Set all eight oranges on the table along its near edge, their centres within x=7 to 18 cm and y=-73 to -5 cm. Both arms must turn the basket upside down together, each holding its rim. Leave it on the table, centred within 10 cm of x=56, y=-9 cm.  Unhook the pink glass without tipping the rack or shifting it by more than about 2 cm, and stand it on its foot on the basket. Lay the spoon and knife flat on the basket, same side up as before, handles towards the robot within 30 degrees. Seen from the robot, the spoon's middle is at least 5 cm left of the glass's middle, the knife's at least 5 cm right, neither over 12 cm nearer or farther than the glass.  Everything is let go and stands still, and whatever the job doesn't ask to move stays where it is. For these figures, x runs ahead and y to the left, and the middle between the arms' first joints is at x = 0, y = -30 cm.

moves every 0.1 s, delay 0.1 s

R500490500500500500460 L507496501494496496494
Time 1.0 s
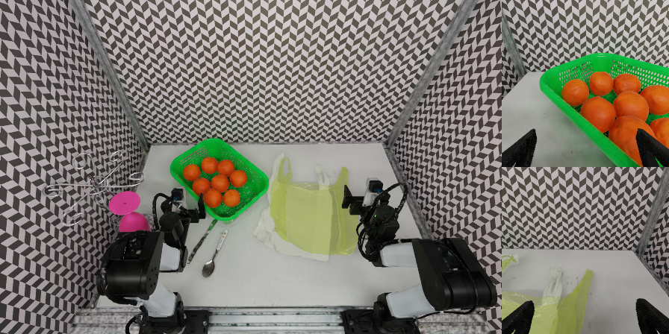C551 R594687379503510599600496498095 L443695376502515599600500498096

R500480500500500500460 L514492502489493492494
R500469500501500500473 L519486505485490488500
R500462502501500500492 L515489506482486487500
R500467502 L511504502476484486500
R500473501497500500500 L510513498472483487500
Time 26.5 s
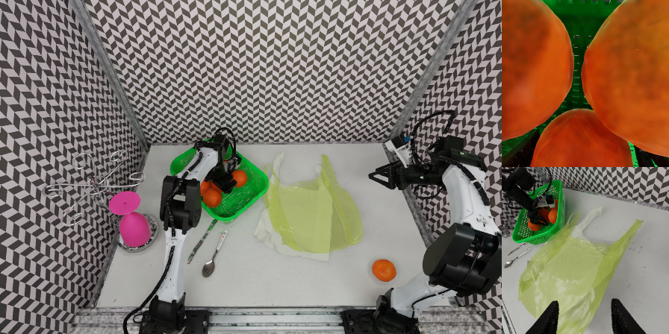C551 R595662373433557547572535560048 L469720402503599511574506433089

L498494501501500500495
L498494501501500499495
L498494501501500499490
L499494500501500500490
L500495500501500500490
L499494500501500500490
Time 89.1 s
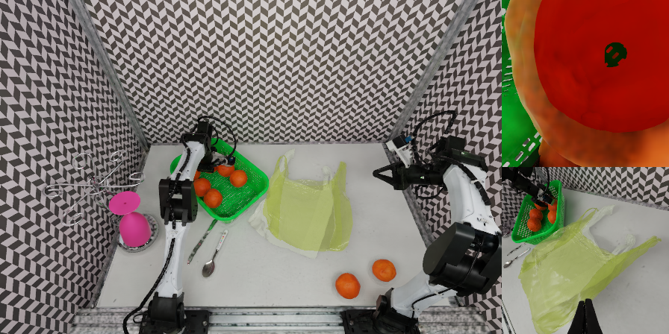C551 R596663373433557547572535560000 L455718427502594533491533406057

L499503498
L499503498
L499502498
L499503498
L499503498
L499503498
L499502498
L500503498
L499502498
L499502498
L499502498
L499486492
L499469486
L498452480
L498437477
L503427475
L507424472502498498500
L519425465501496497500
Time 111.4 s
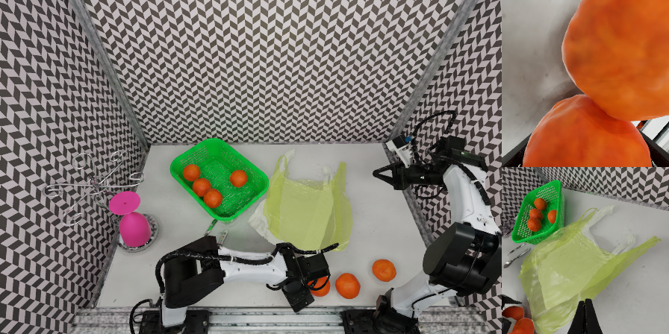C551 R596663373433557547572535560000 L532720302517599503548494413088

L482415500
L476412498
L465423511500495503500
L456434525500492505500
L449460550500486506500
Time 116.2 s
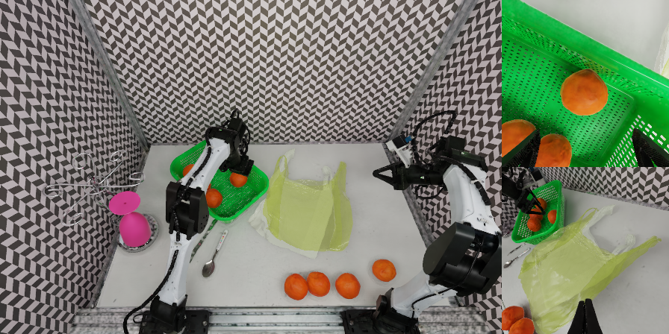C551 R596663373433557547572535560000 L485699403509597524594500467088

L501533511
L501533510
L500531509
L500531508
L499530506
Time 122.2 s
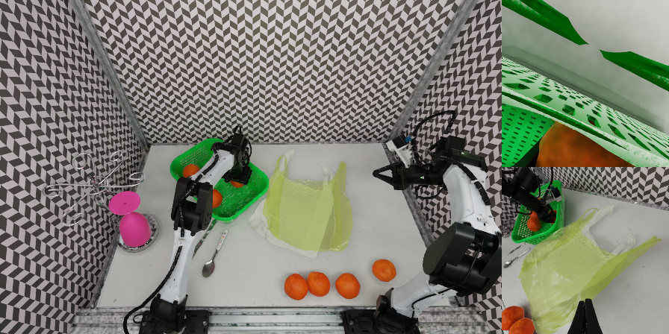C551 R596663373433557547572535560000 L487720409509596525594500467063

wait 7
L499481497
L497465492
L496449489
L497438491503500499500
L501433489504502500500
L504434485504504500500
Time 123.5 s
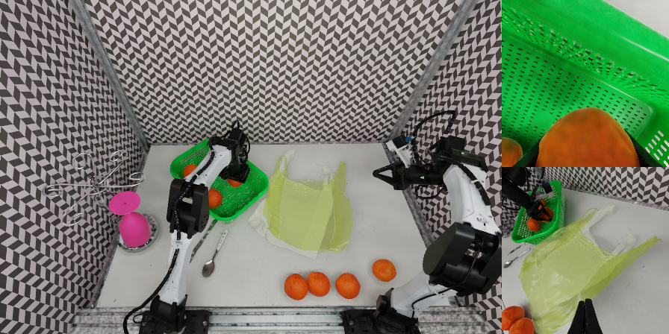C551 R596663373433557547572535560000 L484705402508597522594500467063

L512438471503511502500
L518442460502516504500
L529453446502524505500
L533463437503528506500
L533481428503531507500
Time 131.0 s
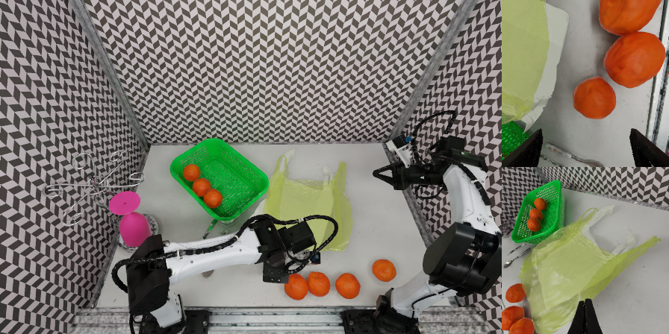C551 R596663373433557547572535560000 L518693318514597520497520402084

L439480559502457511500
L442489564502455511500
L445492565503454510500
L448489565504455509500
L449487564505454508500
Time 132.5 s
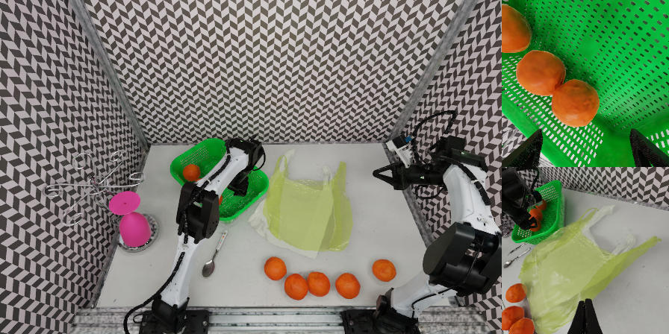C551 R596663373433557547572535560000 L474702385456589510587545481084

L494483491
L495484491
L495484491
L495484491
L495484491
L495484491
L495484491
L495484491
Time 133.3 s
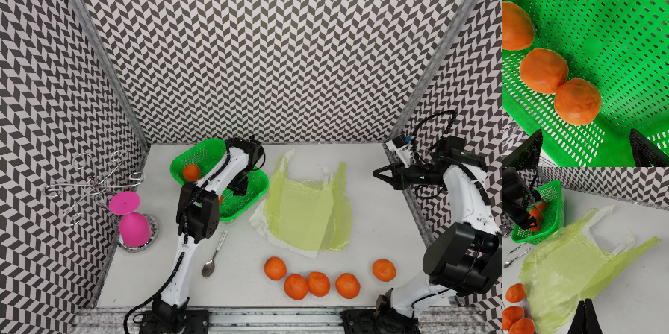C551 R596663373433557547572535560000 L473702385455589510587546483084

L496485492
L498486495
L499487496
L499487497
L499488496
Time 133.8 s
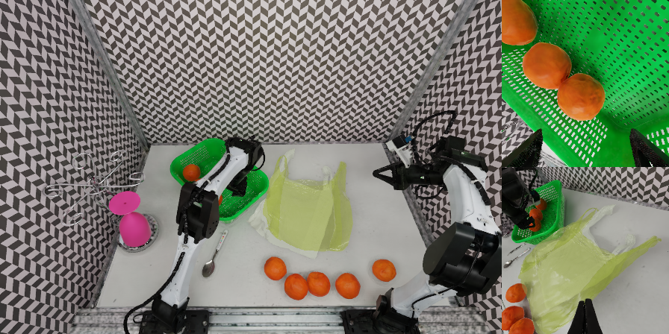C551 R596663373433557547572535560000 L472701384454588508587547482084

L499488496
L499488497
L499488497
L499488497
L499488497
L499488497
L500489497
L500491498
L500493499
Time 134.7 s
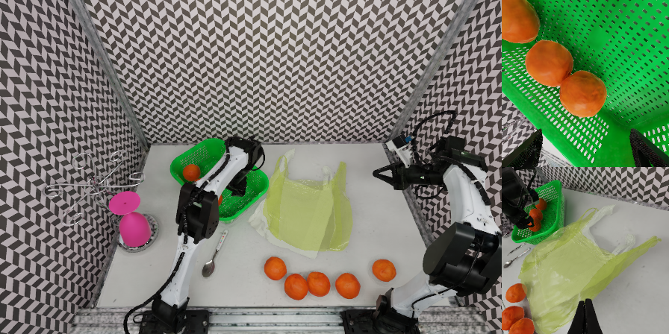C551 R596663373433557547572535560000 L472699383453588508586547482084

L500496499
L500497500
L500497500
L500497500
L500497500
L500497500
L500497500
L500497500
L500497500
L500497500
L500497500
hold
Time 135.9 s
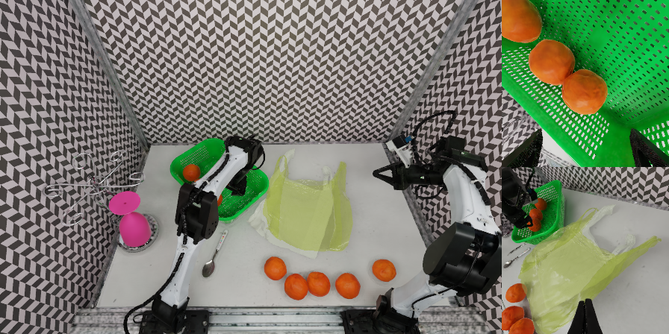C551 R596663373433557547572535560000 L472698383454588508587547483084

hold
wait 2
L493511501
L486522501
L481534502
L480539506
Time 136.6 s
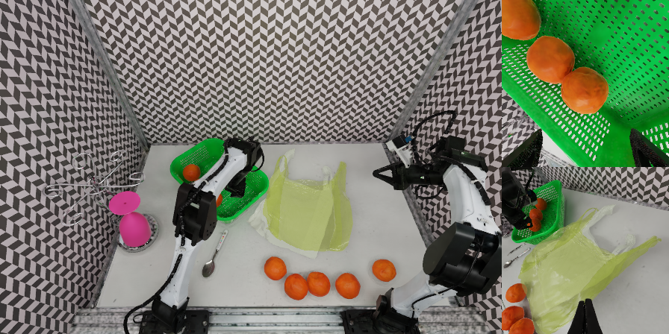C551 R596663373433557547572535560000 L470701381453588507586547482084

L485532510
L488527511
L491523510502501498500
L490523507
L490521505
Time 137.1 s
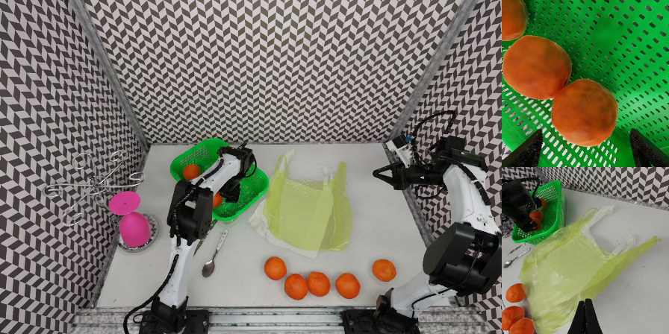C551 R596663373433557547572535560000 L465711383454588508587547483084

L491519504
L493517503
L493516502
L492516502
L491517501
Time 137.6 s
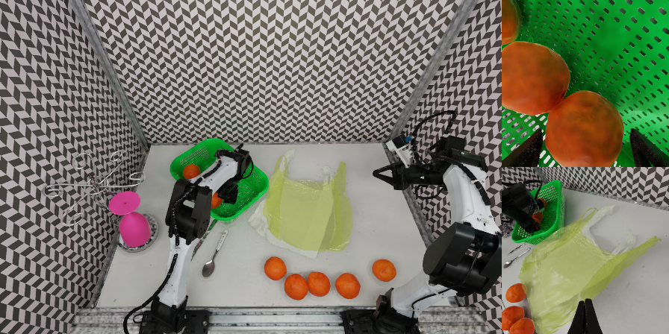C551 R596663373433557547572535560000 L463714384454588509587547483084

L491516501
L493514500
L495512499
L495511499
L495510499
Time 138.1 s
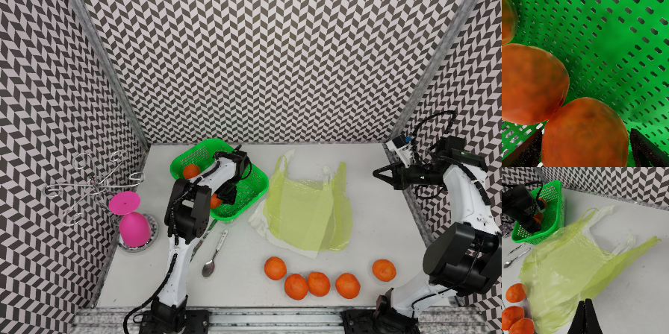C551 R596663373433557547572535560000 L462716385455589509587546484084

L495510498
L495510498
L495510498
L495510498
L495509498
L495510498
L496508498
L496508498
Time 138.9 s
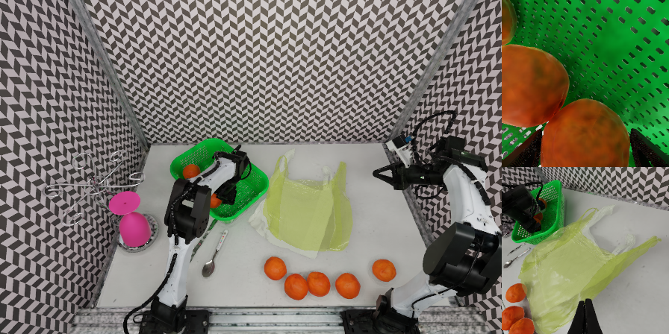C551 R596663373433557547572535560000 L462717385455589509587546483084

L497508498
L497508498
L497507498
L497508498
L497507498
L497507498
L497507498
L497507498
L497507498
L497507499
L498506499
L499505499
L500504499
L500504499
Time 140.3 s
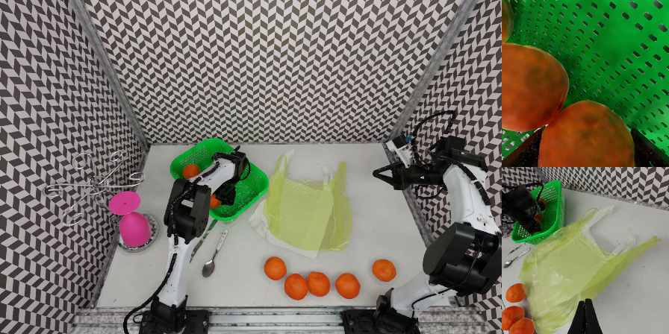C551 R596663373433557547572535560000 L461718384454589509587546483084

L500503499
L500503499
L500504499
L500503499
L500503499
L500503499
L500503499
L500503499
L500503499
L500503499499500500495
L500503499500500500495
L500503499500500500490
L500502500500500500490
L500501501500500500490
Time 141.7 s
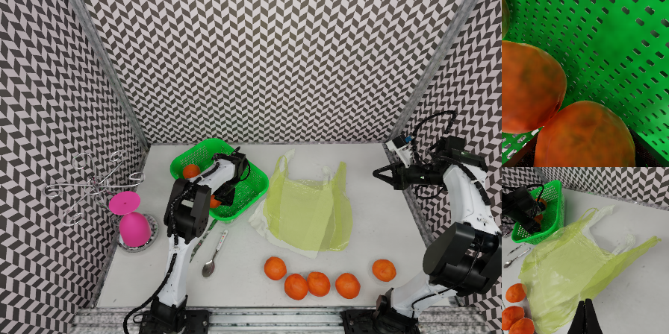C551 R596663373433557547572535560000 L461718384454589508587547483072

L501500501500500500490
L500500501500500500490
L500500501500500500490
L501500501500500500490
L500500501500500500490
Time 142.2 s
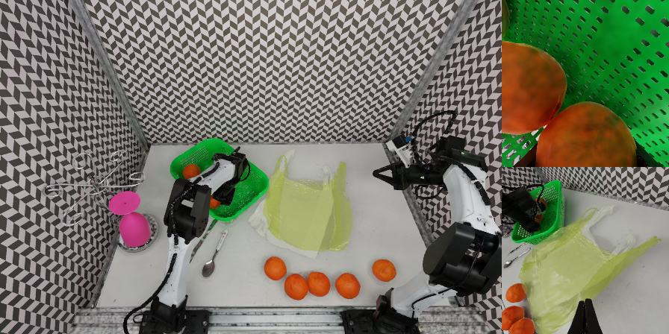C551 R596663373433557547572535560000 L461718384454589508587546483062

L500500501500500500495
L501500501500500500495
L501500502500500500495
L500500501500500500505
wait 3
L509484500
L517469498
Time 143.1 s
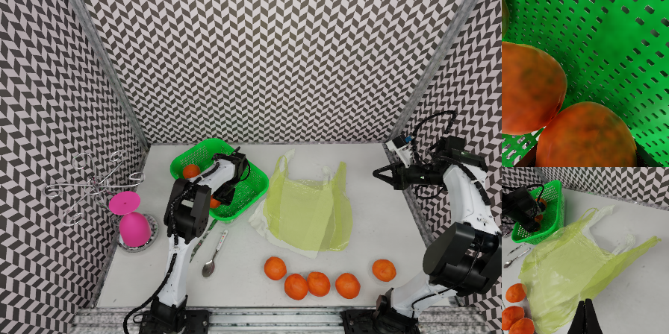C551 R596663373433557547572535560000 L461718384454588508587547482062

L524455497
L528450493
L526449485498501500500
L521449480495501499500
L516448470495504495500
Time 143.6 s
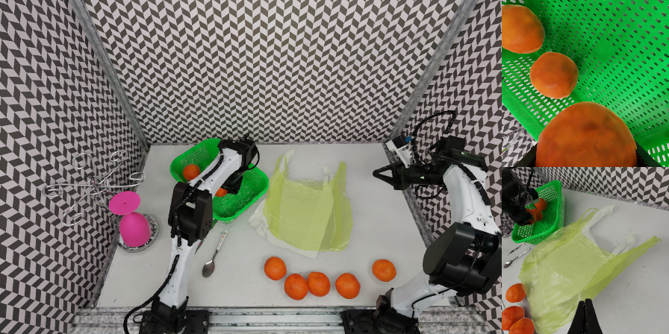C551 R596663373433557547572535560000 L470699386456589514587546483062

L515444464497508491500
L521458441495516489500
L530466425494524487500
L537485415494529486500
L543500421496531484500
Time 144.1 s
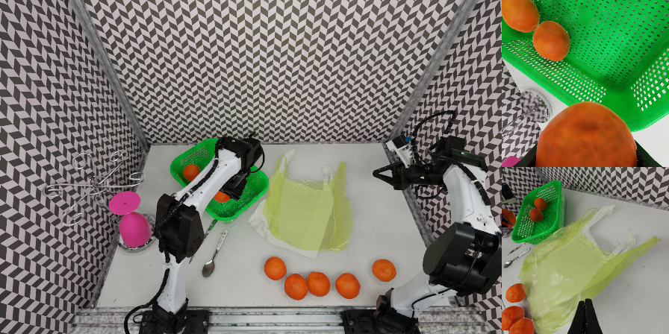C551 R596663373433557547572535560000 L475684366466593515586537466062

L541514427495533484500
L541519432494534483500
L540522434494536483500
L540523434494537482500
L540524433493538482500
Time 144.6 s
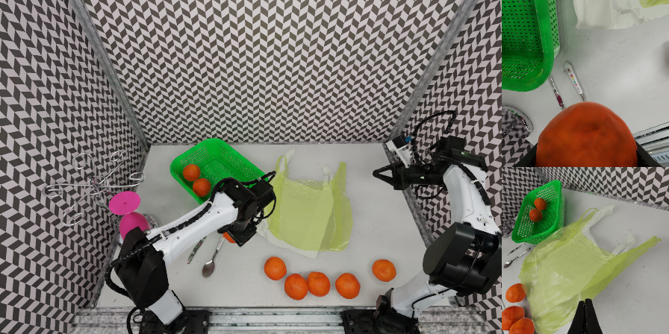C551 R596663373433557547572535560000 L487692331488598515563520425062

L540524432493537482500
L540528436493536483500
L539532438492534484500
L533540461494523486500
L530546480496512488500
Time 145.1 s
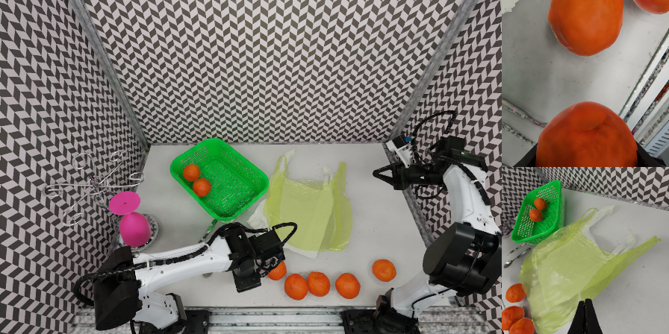C551 R596663373433557547572535560000 L496706305504600507524506403062

L526541495498505490500
L525536500499503492500
L523528501500502492500
L520524500500502492500
L517515499499501493500
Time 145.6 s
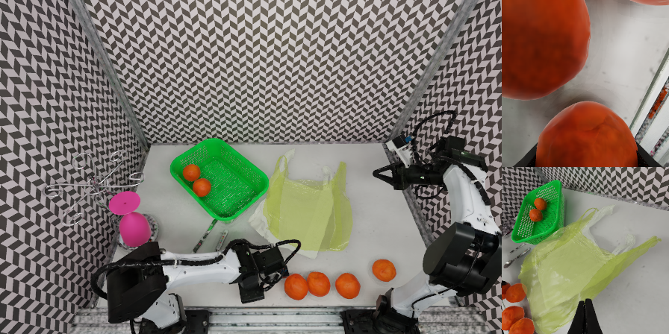C551 R596663373433557547572535560000 L500720305507600506522504402062

L515508498499501494500
L514508498499501494500
L514508498499501494500
L514508498499501494500
L514508498499501494500
L514508498499501494500
L514508498499501494500
L514508498499501494500
L514508498499501494500
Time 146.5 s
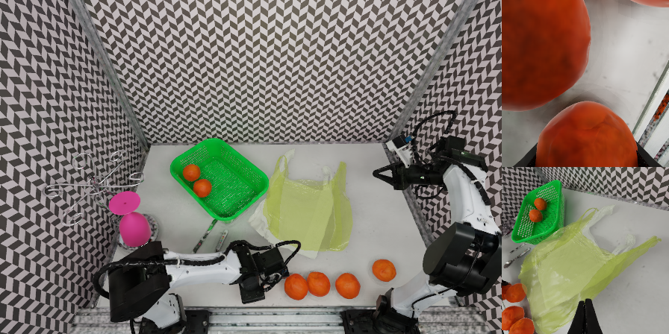C551 R596663373433557547572535560000 L500721305508599506522504402062

L513508498499501494500
L513508498499501494500
L513508498499501495500
L513508498499501495500
L513508498499501495500
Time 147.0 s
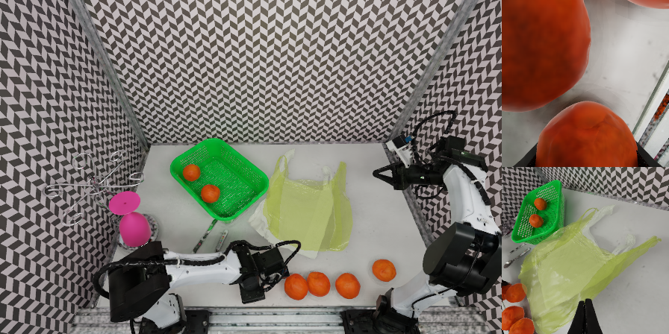C551 R596663373433557547572535560000 L500721305508599506522504402062

L513508498499501495500
L513507498499501495528
L513507498499501495528
L510505497498501496517
L508501496498501496500
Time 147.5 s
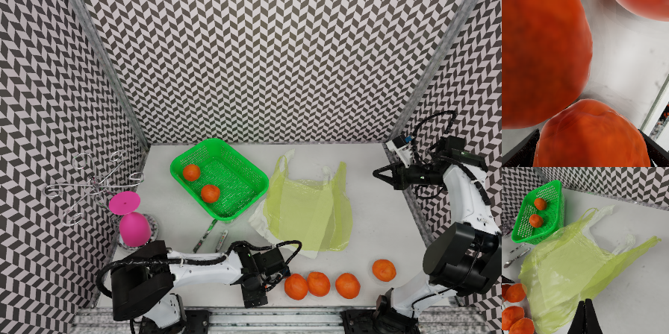C551 R596663373433557547572535560000 L502722306510599507522505403089

L504486495498501497500
L501471493498502497500
L499450493498502497500
L498433494498501496500
L486439517498494499500
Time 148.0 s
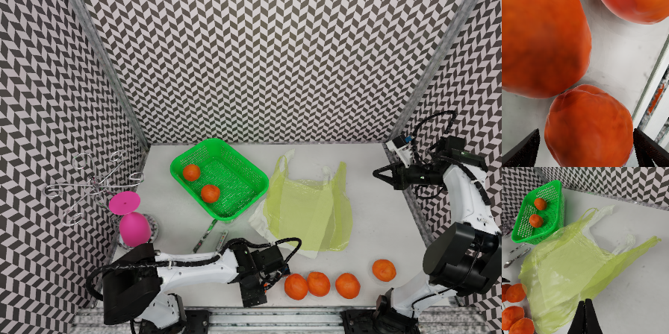C551 R596663373433557547572535560000 L501714306512599508522505403089

L469454537498488502500
L456472556497482506500
L455478562498482506500
L460479564499484504500
L464480567500484503500
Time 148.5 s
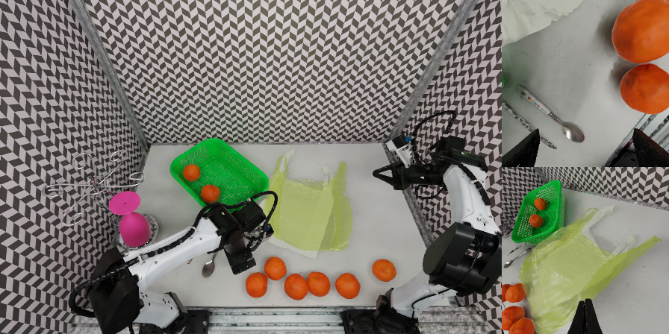C551 R596663373433557547572535560000 L489698326508599510545506411089

L465481568501484503500
L466480570501484503500
L466480570501484503500
L464480571501483503500
L463484570501482503500
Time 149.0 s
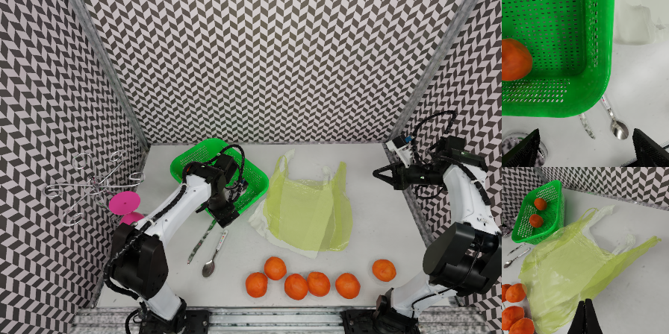C551 R596663373433557547572535560000 L472690357500599514569510428089

L463487569501481503500
L467499560500486503500
L471509552499491503500
L474519544498496503500
L477524543498498503500
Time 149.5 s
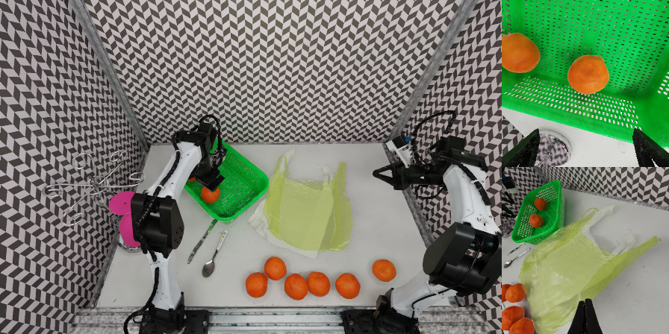C551 R596663373433557547572535560000 L457689385492599515582515445089

L486516529
L495507515
L502499504
L504495503
L505495504502502499500
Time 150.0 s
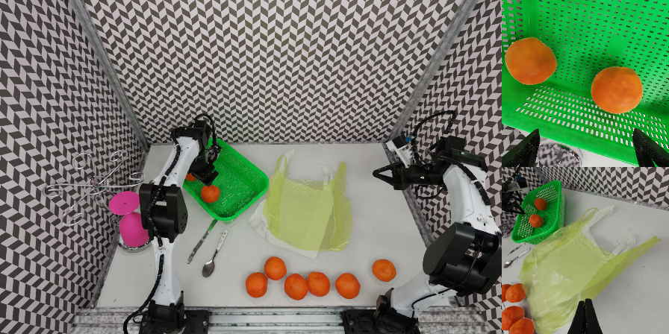C551 R596663373433557547572535560000 L451696393488599512583516446089

L505495504
L505495504
L505495504
L505495504
L505496504
L503497503
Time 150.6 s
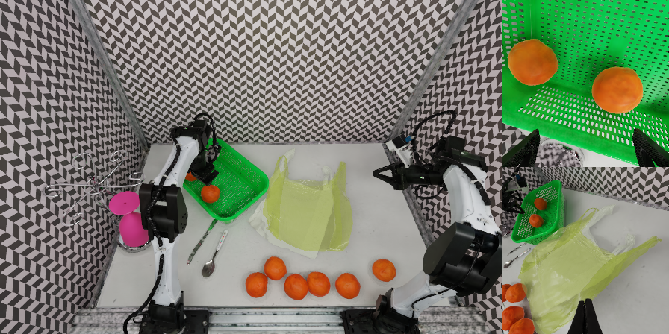C551 R596663373433557547572535560000 L451695394488598513582517446089

L502499501
L502500500
L503500500
L503500500
L502500500
L502500500
L502500500
L502500500
L502500500
L503500500
L512504491500497493500
L522508483500494487500
L525517481500493486500
L526519487502493486500
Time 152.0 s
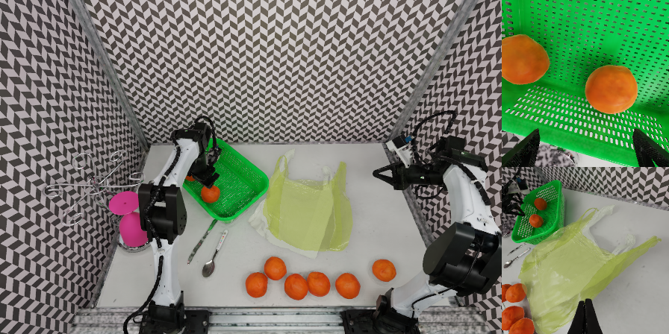C551 R596663373433557547572535560000 L453698390492599510584512447089

L520524500505494489500
L514528507505496492500
L510521509505497495500
L508519510505498496500
L507520508503498497500
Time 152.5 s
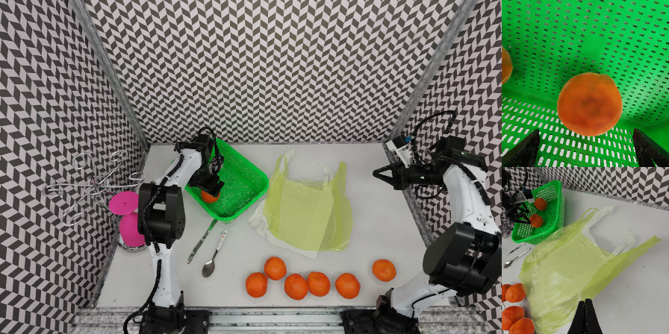C551 R596663373433557547572535560000 L457707388500599511587506451089

L506523504501499497500
L506522503
L506524501
L505523500
L505522499
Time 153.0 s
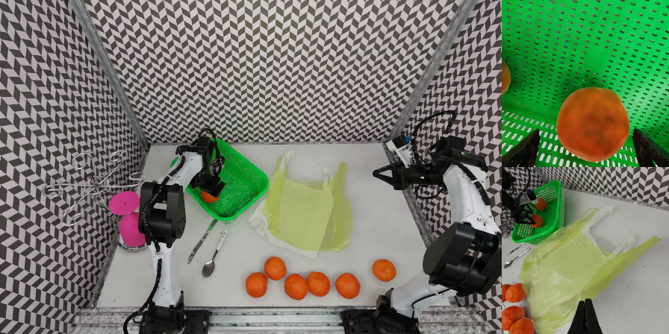C551 R596663373433557547572535560000 L458712391500599514587507452089

L505521499
L505521498
L504520498498499498500
L504518497498499498500
L504515497498499498500
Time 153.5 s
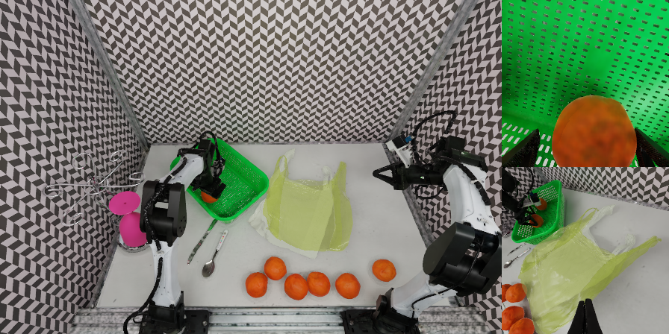C551 R596663373433557547572535560000 L458715391501599515587507452089

L504513496497499498500
L504513495497499498500
L504512495497499498500
L504512495497499498500
L504512495497499498500
L504511495497499498500
L504512495497499498500
L504512496497499498500
L504512495497499498500
L504511496497499499500
L504511496498499499500
L504511496498499499500
L504510496
L503510495498499499500
L503510495498499499500
L503511495497499499495
L503510496498499499495
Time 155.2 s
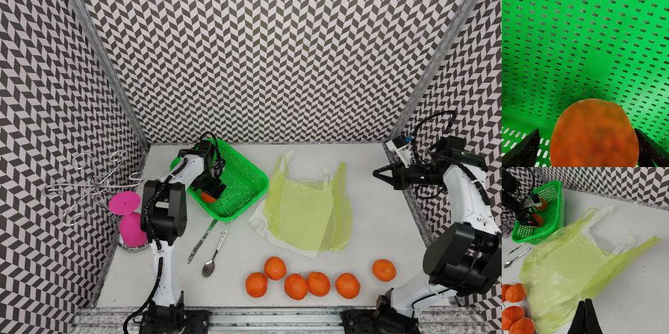C551 R596663373433557547572535560000 L458716392501599515587507452089

L503510496498499499490
L503510495498499499490
L503510496498499499490
L504510495497499499490
L504510496498499499490
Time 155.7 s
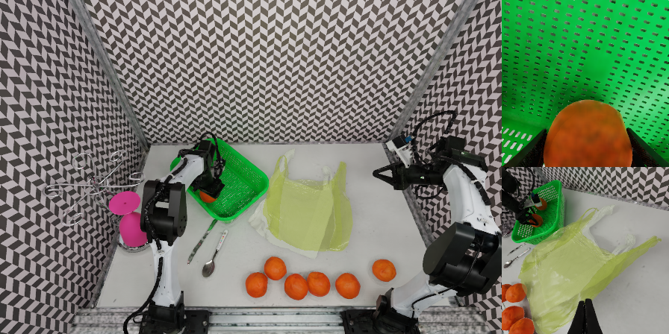C551 R596663373433557547572535560000 L458716392501599515587507452073

L503510496498499499490
L503510496498499499490
L503510496498499499490
L504510496498499499490
L504510496498499499495
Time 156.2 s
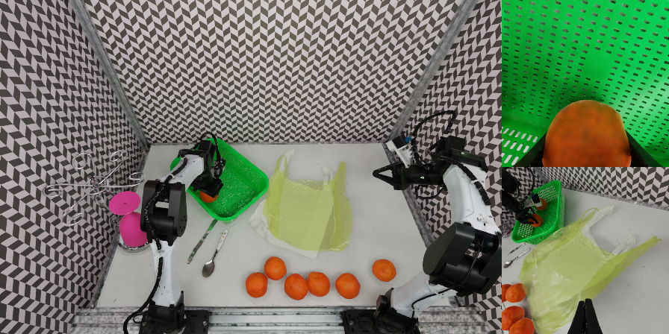C551 R596663373433557547572535560000 L458716392501599515587507452063

L503509496498499499495
L503509496497499499495
L503509496498499499505
L503509496
L503509496
L503508496
L503508496
L503508496
L503508496
L503508496
L503507496
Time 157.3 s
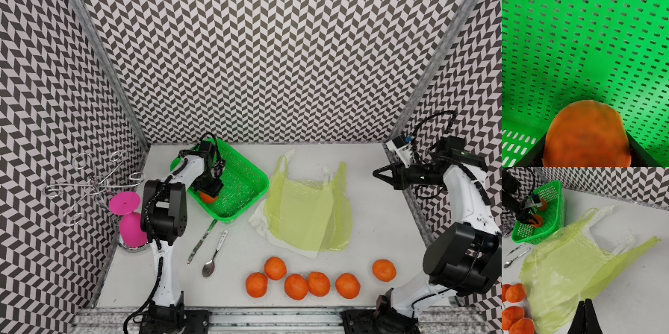C551 R596663373433557547572535560000 L458717392501599515588506453063

L502506496
L502505496
L502505496
L502505496
L502505496
L502505496
L502505496
L502505496
L502505496
L502505496
L502505496
L502488494
L501471492
L501455491
L500439490
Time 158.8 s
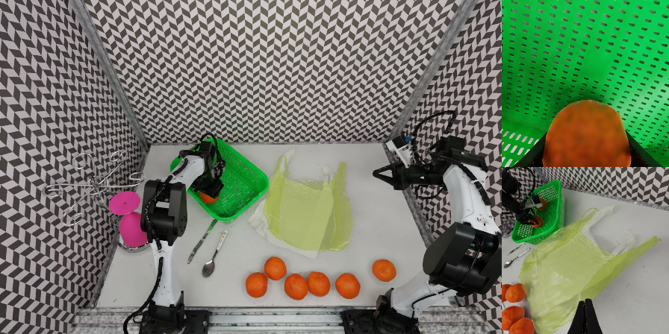C551 R596663373433557547572535560000 L458717390501599513588505453063

L499426494502501499500
L497417496504501500500
L499411490505504500500
L501411481504508501500
L511432454503515502500
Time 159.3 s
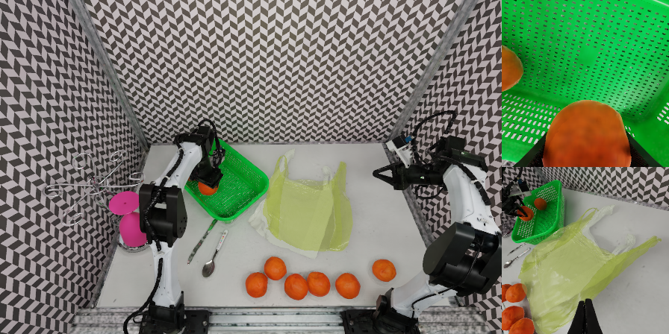C551 R596663373433557547572535560000 L460695389503599511587503451063

L519453432502521502500
L524473416502524502500
L526481421504525501500
L525490431507526500500
L525495438508526499500
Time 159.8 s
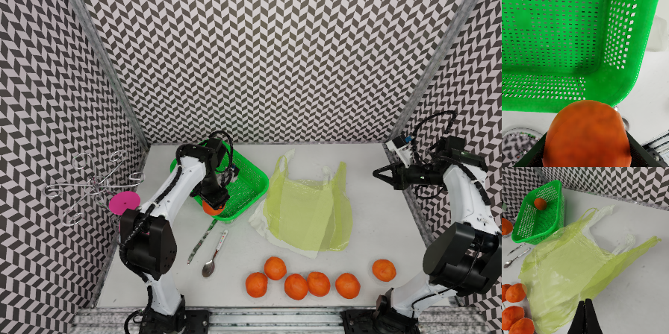C551 R596663373433557547572535560000 L470688359503600504571501429063

L523503441509529499500
L522506444509531498500
L521511446509532497500
L522514448509532497500
L522521456509530496500
